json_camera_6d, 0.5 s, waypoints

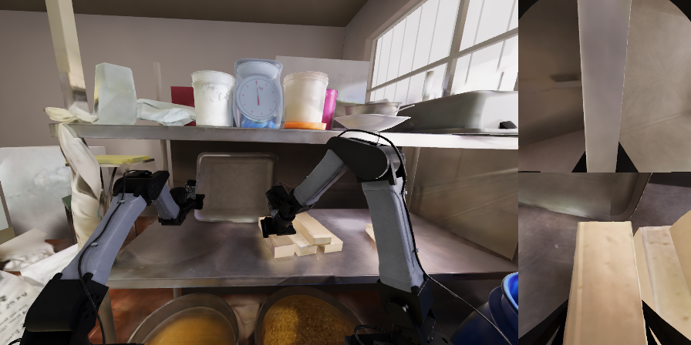R 59 245 717, -17 59 79, 97 -3 23, 76. L -302 126 929, 29 -24 93, 96 6 -28, 5. Camera 424, 2 -98 -19
{"right": {"position": [0.059, 0.245, 0.717], "rotation": [-0.160, -0.807, 0.568, 0.973, -0.031, 0.230], "gripper": 0.076}, "left": {"position": [-0.302, 0.126, 0.929], "rotation": [-0.006, -0.969, -0.246, 0.958, 0.065, -0.279], "gripper": 0.005}}

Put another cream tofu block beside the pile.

{"right": {"position": [0.059, 0.264, 0.721], "rotation": [-0.163, -0.806, 0.569, 0.974, -0.042, 0.221], "gripper": 0.073}, "left": {"position": [-0.302, 0.117, 0.926], "rotation": [-0.009, -0.961, -0.278, 0.961, 0.068, -0.269], "gripper": 0.000}}
